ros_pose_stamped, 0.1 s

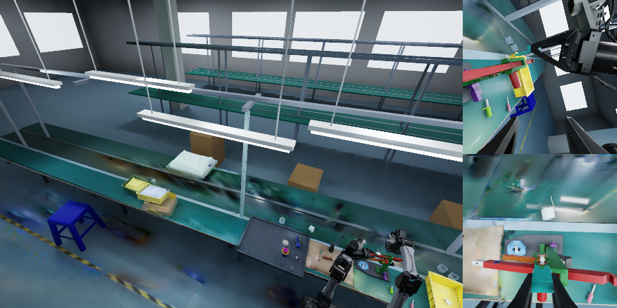R 429 -243 271, 43 -3 -90, -7 -100 0, 21. L 346 -125 264, 17 -98 -5, -30 -11 95, 54. Camera -861 589 1754, 80 25 -54, 30 -95 0
right_pose: {position: {x: 0.4287, y: -0.2430, z: 0.2712}, orientation: {x: 0.975, y: -0.035, z: 0.220, w: 0.007}}
right_gripper: {position: 0.0214}
left_pose: {position: {x: 0.3463, y: -0.1251, z: 0.2638}, orientation: {x: 0.724, y: -0.051, z: 0.167, w: 0.667}}
left_gripper: {position: 0.0540}

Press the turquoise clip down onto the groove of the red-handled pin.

right_pose: {position: {x: 0.4288, y: -0.2431, z: 0.2654}, orientation: {x: 0.976, y: -0.034, z: 0.214, w: 0.006}}
right_gripper: {position: 0.0000}
left_pose: {position: {x: 0.3463, y: -0.1251, z: 0.2639}, orientation: {x: 0.724, y: -0.051, z: 0.168, w: 0.667}}
left_gripper: {position: 0.0544}
